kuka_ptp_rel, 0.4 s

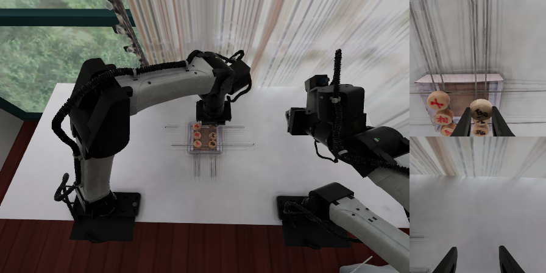R joints 21 46 32 -32 13 13, 251 -255 137, 71 3 -70, 4 -100 -1, 48. L joints -52 122 99 -66 0 -53, 256 -11 57, 0 0 -100, 3 -100 0, 24. Camera -38 2 614, 41 2 -91, 2 -100 -1

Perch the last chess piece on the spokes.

R: GRIP(48.4)
L: PTP_REL {A1 -0.09, A2 0.14, A3 -0.37, A4 0.58, A5 0.00, A6 -0.07}
L: GRIP(17.3)
